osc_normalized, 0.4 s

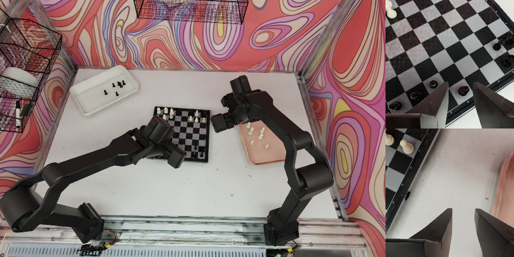R 387 -168 101, 32 14 -94, 39 -92 0, 19. L 280 64 97, 48 -35 -80, -57 -82 1, 22. Camera -92 -19 848, 51 0 -86, 3 -100 2

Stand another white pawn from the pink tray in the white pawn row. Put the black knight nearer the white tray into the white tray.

[-0.238, -0.684, -0.159, -0.002, -0.006, -0.498, 0.55, -0.009, 0.219, -0.107, 0.054, 0.096, 0.637, 0.48]
